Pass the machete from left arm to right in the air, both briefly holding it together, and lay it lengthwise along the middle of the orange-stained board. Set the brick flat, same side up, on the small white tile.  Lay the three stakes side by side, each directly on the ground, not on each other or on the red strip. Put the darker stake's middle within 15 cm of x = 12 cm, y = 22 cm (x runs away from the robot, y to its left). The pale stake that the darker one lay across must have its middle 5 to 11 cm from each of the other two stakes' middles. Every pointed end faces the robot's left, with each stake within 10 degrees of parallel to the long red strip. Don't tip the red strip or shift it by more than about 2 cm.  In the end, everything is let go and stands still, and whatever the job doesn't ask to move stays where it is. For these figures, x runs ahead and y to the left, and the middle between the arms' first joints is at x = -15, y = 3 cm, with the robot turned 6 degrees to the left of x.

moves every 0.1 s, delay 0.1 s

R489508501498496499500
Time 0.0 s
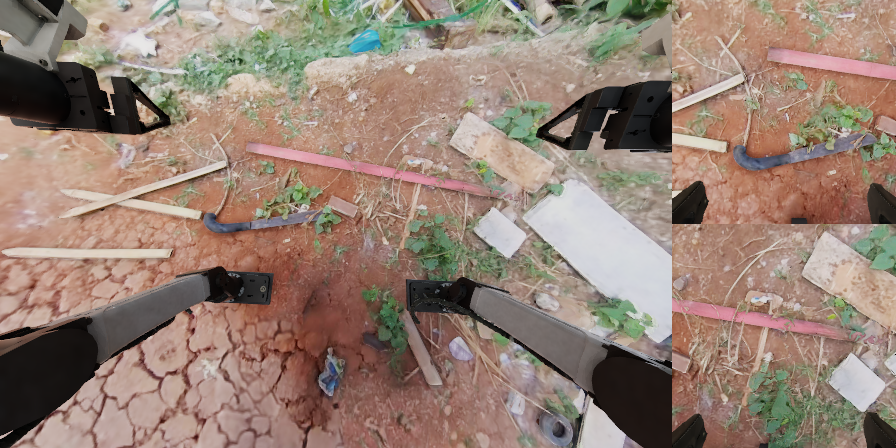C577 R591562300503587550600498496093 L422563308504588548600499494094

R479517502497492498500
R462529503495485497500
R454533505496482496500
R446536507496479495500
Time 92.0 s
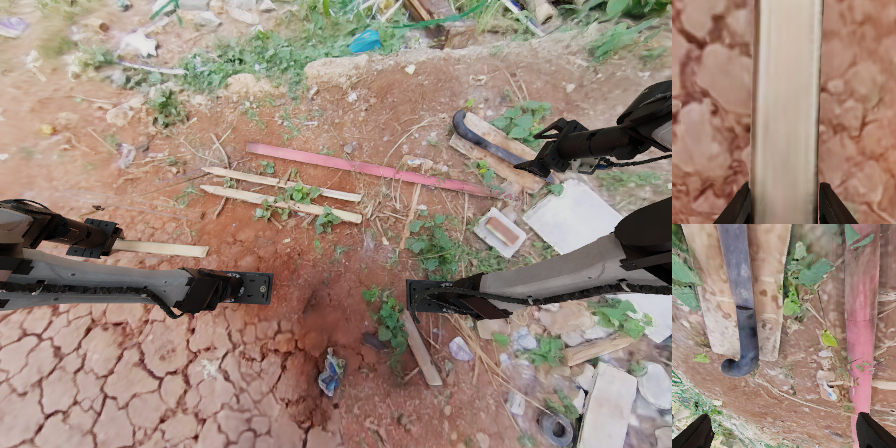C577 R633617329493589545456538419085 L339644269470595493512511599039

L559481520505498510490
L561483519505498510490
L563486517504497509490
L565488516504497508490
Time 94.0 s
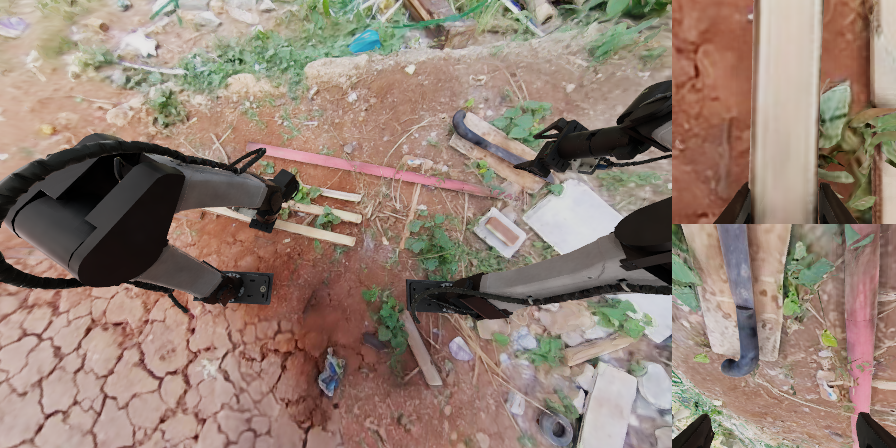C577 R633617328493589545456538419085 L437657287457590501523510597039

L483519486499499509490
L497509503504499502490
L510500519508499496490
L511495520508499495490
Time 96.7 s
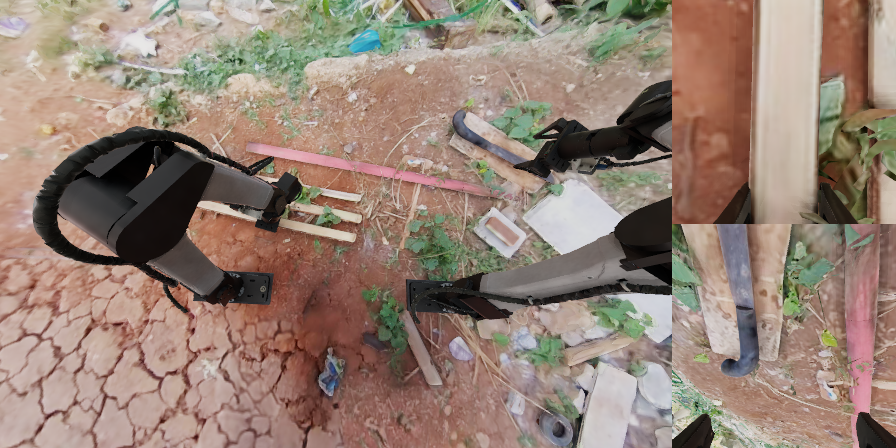C577 R633617328493589545456538419085 L439661291459591506522504597039

L498499498
L498499498
hold
hold
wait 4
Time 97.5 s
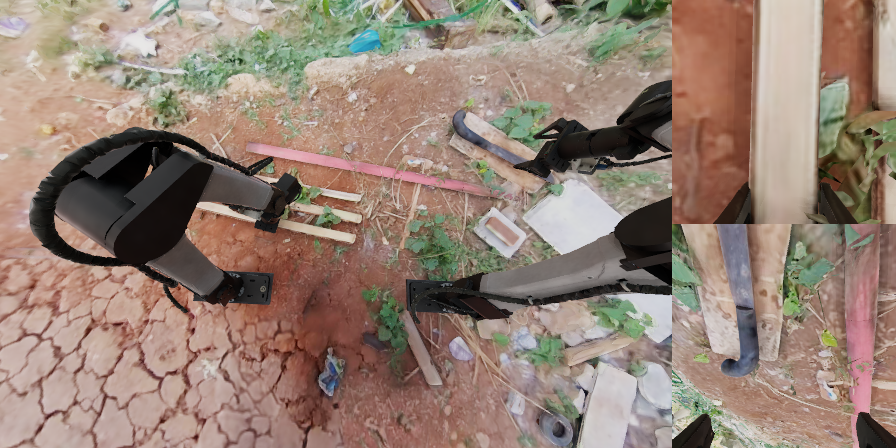C577 R633617328493589545456538419085 L439661291459591505522504597039

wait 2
L499504501
L499508501
L500512501
L500516501
L499519500
L499519500
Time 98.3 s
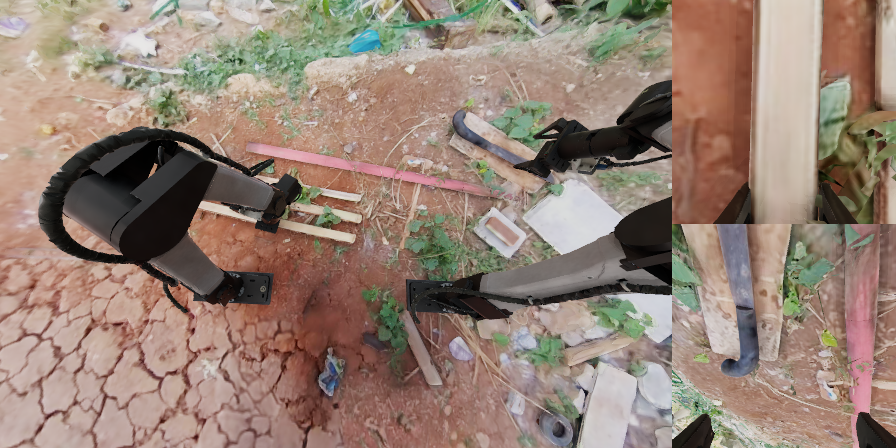C577 R633617328493589545456538419085 L439663291459591505522504597039

L499515501500500500524
L500511502501501500524
L500508501501501500522
L499508500
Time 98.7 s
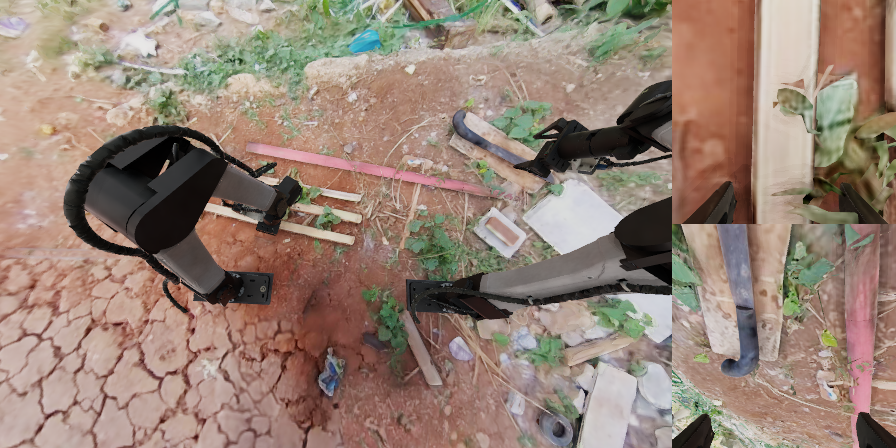C577 R633617328493589545456538419085 L439665291459591506522503597061

L499507500
L500507500
L500495500
L500483500
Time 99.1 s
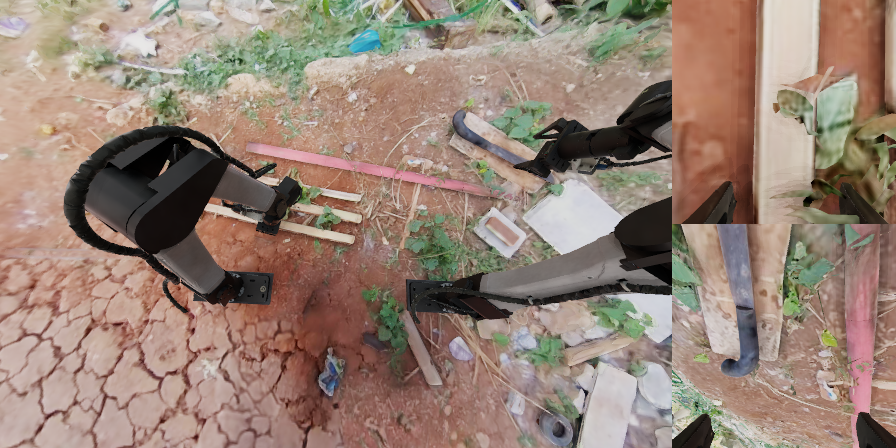C577 R633617328493589545456538419085 L439665291459591506522503597062

L499468500
L498458501
L489449500498500501509
L482443499496500502509
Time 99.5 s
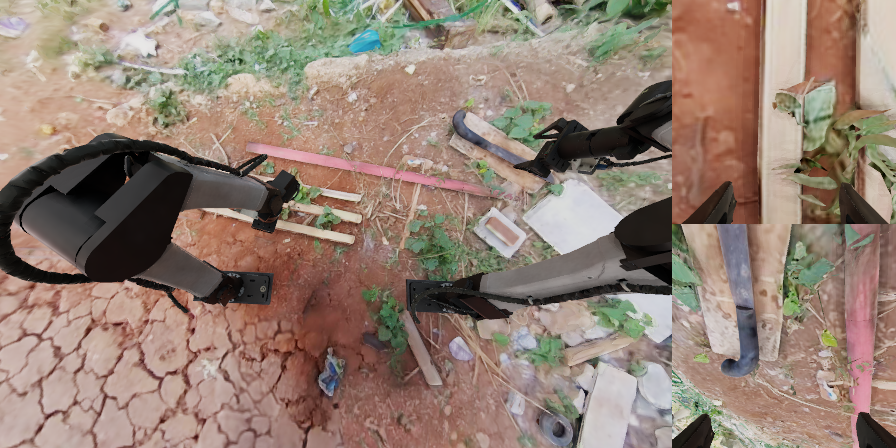C577 R633617328493589545456538419085 L439655292460591509522500598064

L466443500495501503512
L455445500494503503508
L441457501493504503511
L435467503493506503507
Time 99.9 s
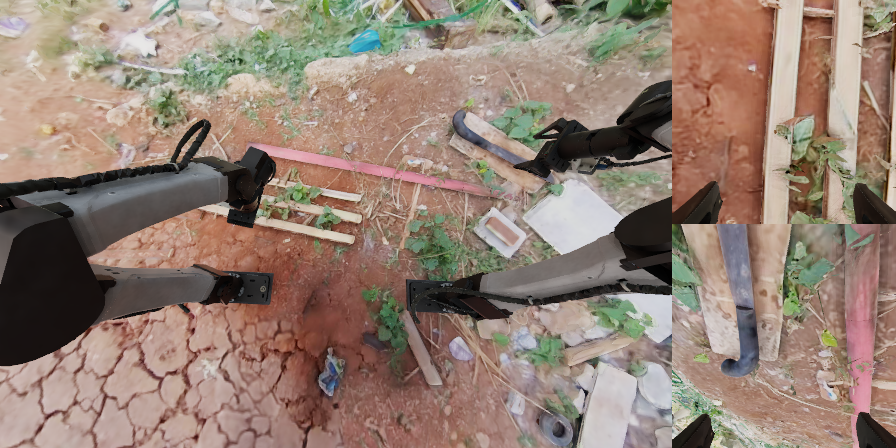C577 R633617328493589545456538419085 L426634294460591508516498599081

L435478507494507502509
L437484512495509501505
L446487517497511501506
L453488521500511500500
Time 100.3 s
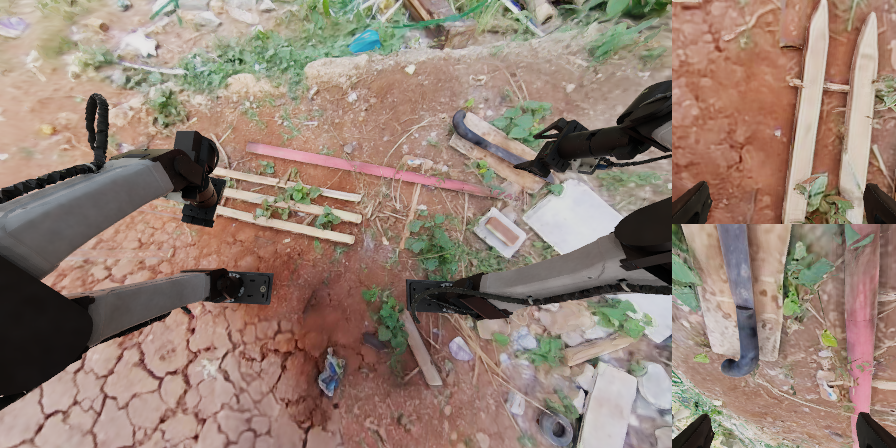C577 R633617328493589545456538419085 L404629292458591500513505599090

L473492522502511500500
L487495520503509500500
L498499518503508499500
L500499517503506499500
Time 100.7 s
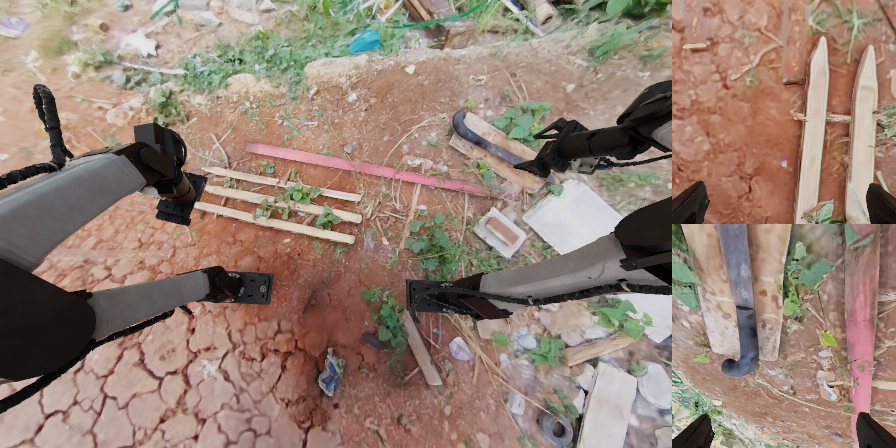C577 R633617328493589545456538419085 L397627293457591501517507598092

L500500517504504499500
L500500516504503498500
L500500516504503498500
L500500516504503498500
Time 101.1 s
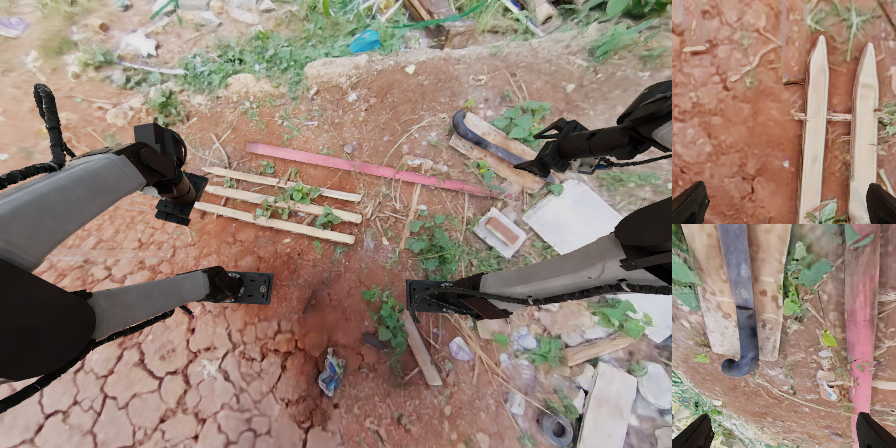C577 R633617328493589545456538419085 L397627293458591501519508598092

L501500517504503499500
L501499517505503499500
L500499517505503499500
L500500516504502499500
L500500516504502499500
L500500516504502499500
L500499516504502499500
L500500516504502499500
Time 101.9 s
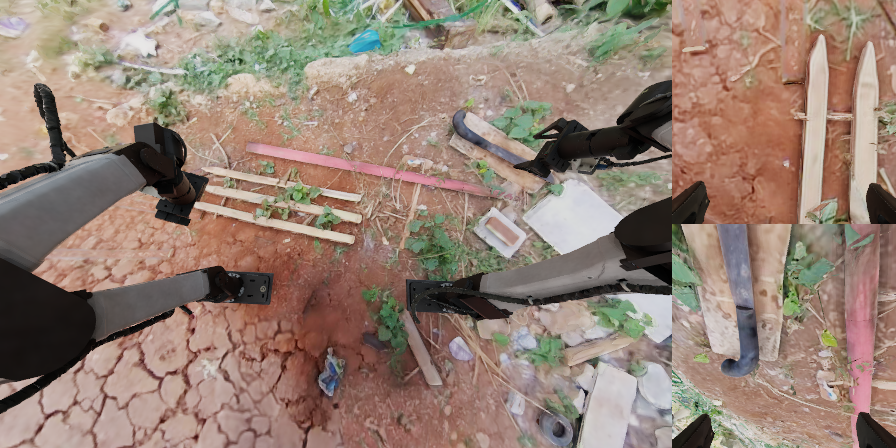C577 R633617328493589545456538419085 L397626294458591501520508598092

L500500514504502498500
L501502512503502498500
L501502511503502498500
L501502511503502499500
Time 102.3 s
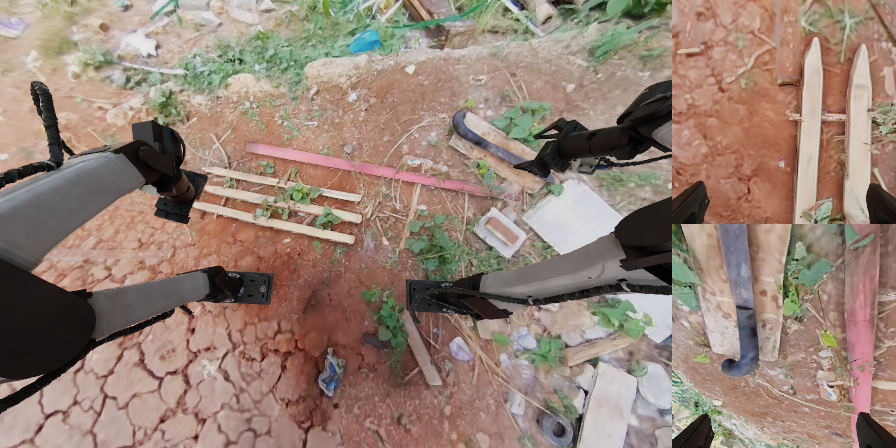C577 R633617328493589545456538419085 L397626295458591502520507598092

L501502510502502499500
L501502510502502499500
L500502509502502499500
L500502509502502499500
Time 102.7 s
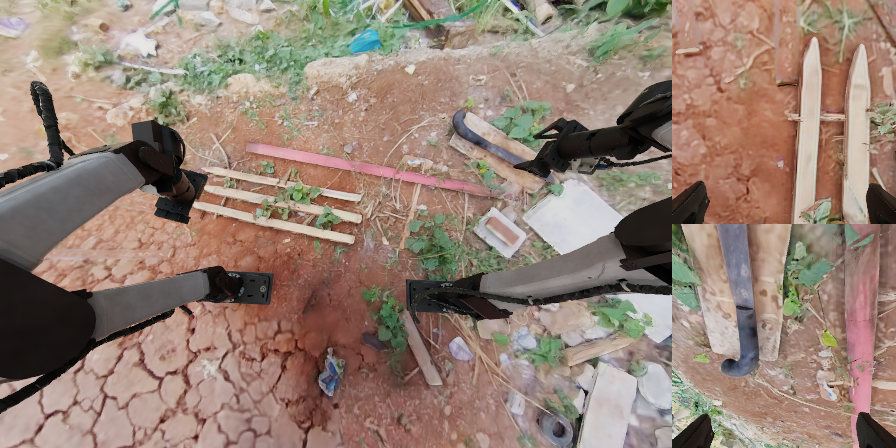C577 R633617328493589545456538419085 L397626295458591503520506598092

done
